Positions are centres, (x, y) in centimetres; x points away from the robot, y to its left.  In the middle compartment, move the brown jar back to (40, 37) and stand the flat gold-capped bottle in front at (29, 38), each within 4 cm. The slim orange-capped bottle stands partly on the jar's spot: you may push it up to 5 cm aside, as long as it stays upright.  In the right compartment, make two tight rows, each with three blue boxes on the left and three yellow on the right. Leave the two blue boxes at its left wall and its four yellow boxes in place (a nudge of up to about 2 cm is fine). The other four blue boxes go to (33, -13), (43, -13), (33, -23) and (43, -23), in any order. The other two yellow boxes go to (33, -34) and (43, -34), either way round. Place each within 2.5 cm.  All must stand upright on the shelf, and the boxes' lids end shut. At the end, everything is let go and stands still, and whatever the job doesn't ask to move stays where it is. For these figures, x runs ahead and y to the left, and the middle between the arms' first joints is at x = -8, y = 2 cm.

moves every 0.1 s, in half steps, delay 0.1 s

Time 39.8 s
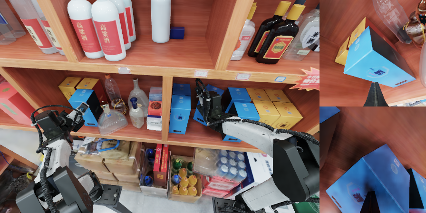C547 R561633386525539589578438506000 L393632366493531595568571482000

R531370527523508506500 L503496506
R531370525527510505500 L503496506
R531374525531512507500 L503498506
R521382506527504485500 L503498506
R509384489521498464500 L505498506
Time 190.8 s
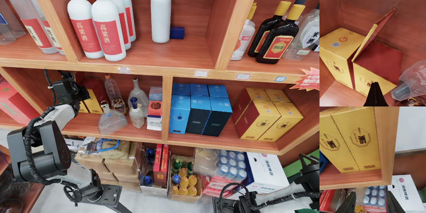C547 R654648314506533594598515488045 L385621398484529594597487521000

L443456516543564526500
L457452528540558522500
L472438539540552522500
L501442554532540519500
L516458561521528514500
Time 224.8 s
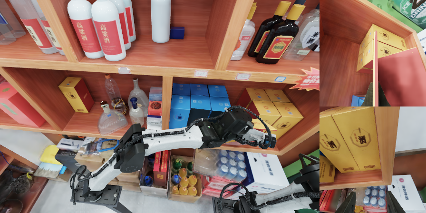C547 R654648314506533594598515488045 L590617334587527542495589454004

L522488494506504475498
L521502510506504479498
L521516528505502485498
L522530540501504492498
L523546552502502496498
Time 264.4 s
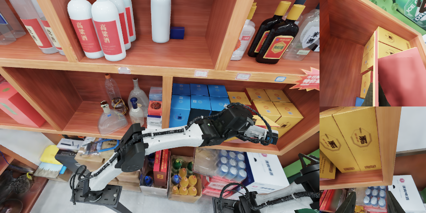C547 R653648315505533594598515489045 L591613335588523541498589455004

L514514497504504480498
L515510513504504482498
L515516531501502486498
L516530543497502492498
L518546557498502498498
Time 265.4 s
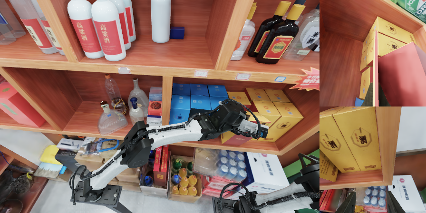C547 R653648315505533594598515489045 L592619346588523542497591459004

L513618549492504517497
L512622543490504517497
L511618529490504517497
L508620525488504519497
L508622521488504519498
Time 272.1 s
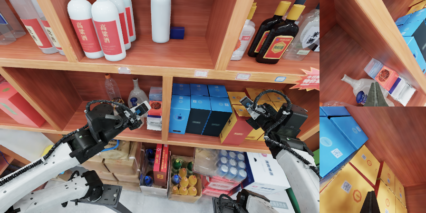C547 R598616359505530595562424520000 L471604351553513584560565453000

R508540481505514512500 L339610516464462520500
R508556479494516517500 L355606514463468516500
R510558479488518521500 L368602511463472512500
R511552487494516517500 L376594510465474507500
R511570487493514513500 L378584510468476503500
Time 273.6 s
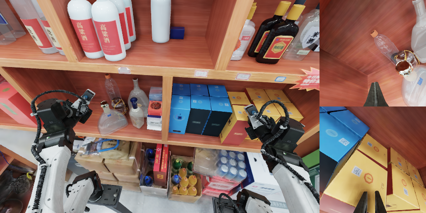C547 R599625348509532594583445511014 L412610363502523597574565483000

R488610437490528579519 L513538489485504493500
R491634471491526575512 L513538489485504493500
R494626497496526567515 L513538489485502493500
R501602508504528558510 L513538489485502493500
R508538517515522535505 L511538489485502493500
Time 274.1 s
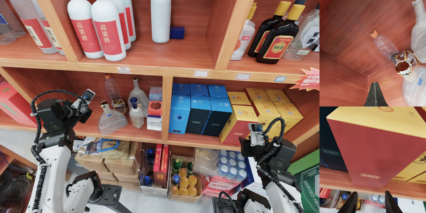C547 R596653336506551586600494497044 L412610363502523597574565483000

R512490521521516514500 L511538489485502493500
R512462523524510500500 L511538489485502493500
R512462519522506496500 L511538489485502493500
R510470515518506494500 L511538489485502493500
R507474511516504494500 L511538489485502493500
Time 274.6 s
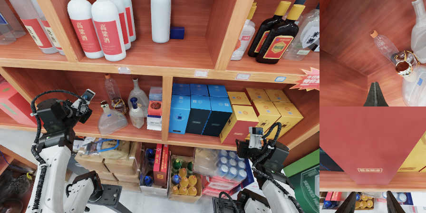C547 R596655337506550587600503491045 L412610363502523597574565483000

R507474511516504494500 L511538489485502493500
R507476511513504493500 L507536491487502495500
R507476511513504493500 L505532493489500495500
R507476511513504493500 L502528496491500495500
R507476511513504493500 L502526498492500497500
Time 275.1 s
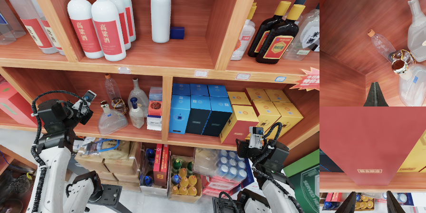C547 R596655337507549587599503491045 L414612362504525597574564480000

R507476511513504493500 L500526498492500497500
R507476511513504493500 L500524498492500497500
R509480509513504493500 L500524498494500497500
R509484505510504495500 L500522498494500497500
R506490503508504495500 L500522500494500497500
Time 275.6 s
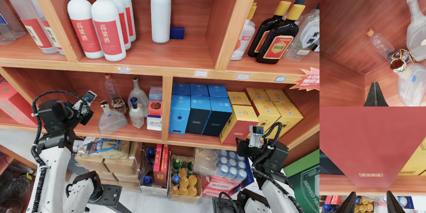C547 R596653338507546589600503491045 L414612362504526596575563480000

R506490501506502495500 L500520500494500497500
R506492501506502495500 L500522500494500497500
R506492499 L500520500494500497500
R506494499 L500520500494500497500
R504494500 L500522500494500497500
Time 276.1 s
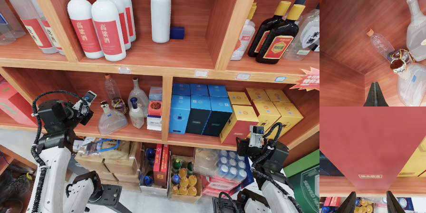C547 R596653338507545589600502491045 L414612362504527596575563480000

R506496499 L500520500494500497500
R506496499 L500520500494500497500
R506494499 L500520500494500497500
R504494500 L500520500
R504500520 L500520500
R502506538 L500520500
R502502546506502497500 L500518500
R510494543508504495500 L500512500
R520474538515506492500 L498508500
R520460540519506492500 L498506500
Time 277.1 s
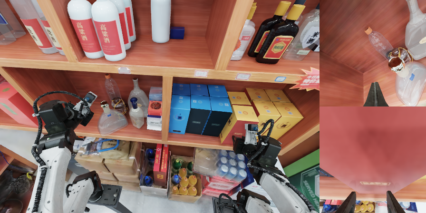C547 R595657344506547588600503492045 L414614362504528596575562479000

R518460542519504492500 L500506500
R517460547519504492500 L498506500
R516458557521502492500 L498506500
R518454563523502492500 L498506500
R521448570527502491500 L498506502
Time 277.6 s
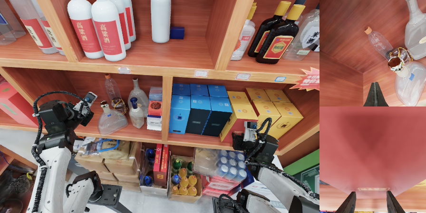C547 R596658348507544589600502491045 L414614362504528596575562478000

R521442574529502491500 L498506500
R500500500500500500500 L500506500
R500500500 L498504500
R498490484 L498506502
R501492490 L498504502
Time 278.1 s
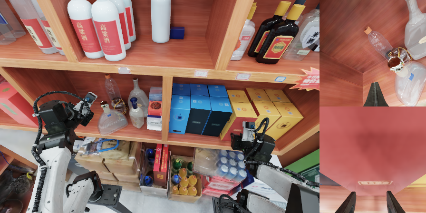C547 R596659349506544589600503492045 L414614362504529596575562478000

R501502490
R501508492
R501510492
R501508492
R501508492
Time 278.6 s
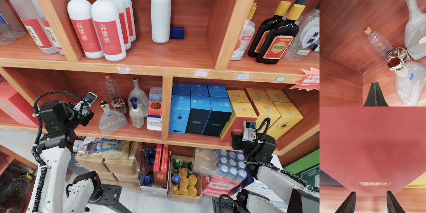C547 R596659349506544590600503492045 L414614362504529596575562478000

R501508492
R501506494
R501506494
R503496492498502498500
R505484489
R507476491500504496500
R509472493499504494500
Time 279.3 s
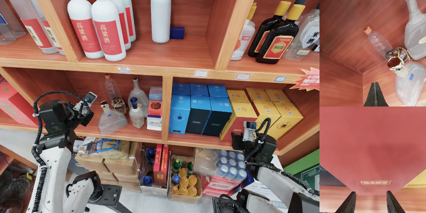C547 R596657348506543590600502492045 L414614362504529596575562478000

R510478503499504494500
R513480511499504494500
R514478519503504494500
R512478523504502496500
R512478525506502495500
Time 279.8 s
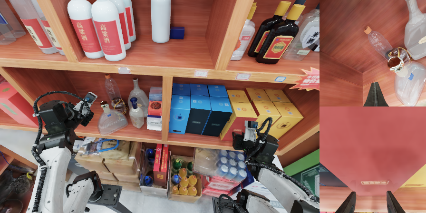C547 R596657348507544589600502491045 L414614362504529596575562478000

R513470529511502493500
R513462533515502492500
R513458535515502492500
R514456539517502492500
R514454541517502492500
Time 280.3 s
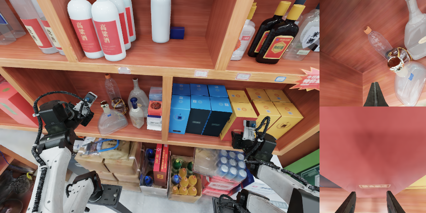C547 R597658350507544590600502491045 L414614362504529596575562478000

R516456543517502492500
R517454547519502492500
R517450553521502492500
R517446555523502492500
R518442557523502492500
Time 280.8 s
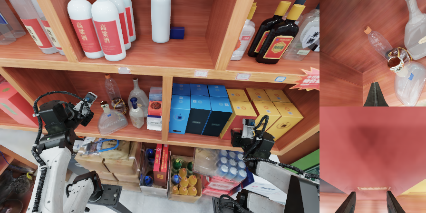C547 R597659353507542590600502491045 L414614362504529596575562478000

R518438559525502492500
R515438551523502492500
R514438543523502492500
R509446509513504493500
R506454479506504495500
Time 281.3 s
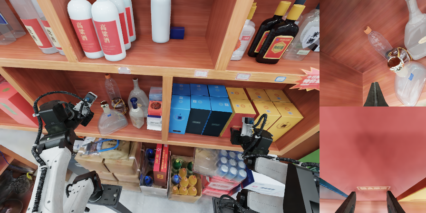C547 R598659356507541591600502492045 L414614362504529596575562478000

R507454451498506498500
R511472425486508501500
R525492411477512508500
R541500406471516513500
R558506412475508514500
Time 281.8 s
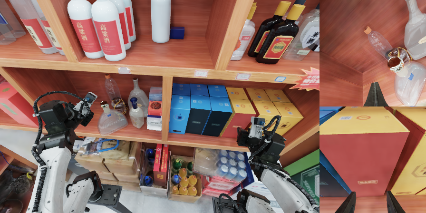C547 R602647345516538591598501483045 L414614362504529596575562478000

R569500423483500512500
R576504432491490511500
R573502441499480510500
R583496444507472509500 L499500490502500500520
R593490443513468507500 L498500480502500500520
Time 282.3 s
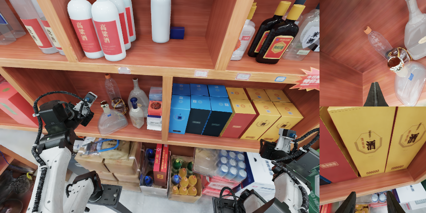C547 R625649328522545586595508471045 L414615362505529596576562478006

R599478442518466502500 L497502472500500500534
R599472442522466500500 L497496466500500502521
R589470445524468498500 L498500464498500502530
R579476446522472502500 L500508464496502500520
R533482467520478504500 L501512472494502501510
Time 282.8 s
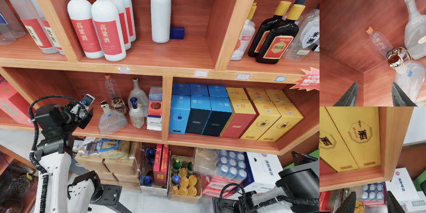C547 R652649316515541590597511479045 L413613357504526596576562480055

R493482489517482506500 L502514482494502501500
R466484501515486509500 L505516489494502501500
R472482503513490511500 L503514492494502501500
R480482502511494511500 L501512494494500503500
R484482504511494511500 L501508494
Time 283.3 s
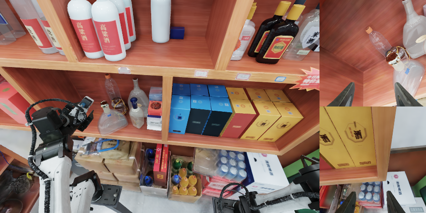C547 R655649313509538592599510486045 L414613355504526596576562480060

R486482503511496511500 L499508494
R488482503511496509500 L499508494
R488482503511496509500 L499508494
R488482501511496509500 L499508494
R488482501511496509500 L497508494
R488482503511496509500 L497508494
R488482503511496511500 L497508494
